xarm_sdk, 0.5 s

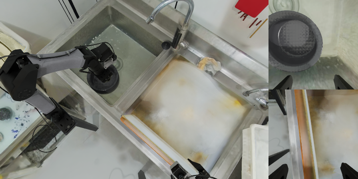R 209 -279 238, 25 54 -80, 97 -13 22, 86. L 316 275 105, 13 -5 -99, -1 -100 5, 67. Camera 165 -77 901, 24 21 -95, 66 -75 0
right.set_servo_cartesian([208.6, -278.9, 237.5, 164.8, -33.8, 91.2])
right.set_gripper_position(795)
left.set_servo_cartesian([315.9, 275.4, 104.7, 177.3, -7.7, 0.0])
left.set_gripper_position(615)

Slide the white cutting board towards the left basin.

right.set_servo_cartesian([199.4, -263.6, 233.3, 162.0, -35.6, 101.4])
right.set_gripper_position(787)
left.set_servo_cartesian([314.8, 274.0, 100.2, 177.4, -7.1, 0.7])
left.set_gripper_position(610)
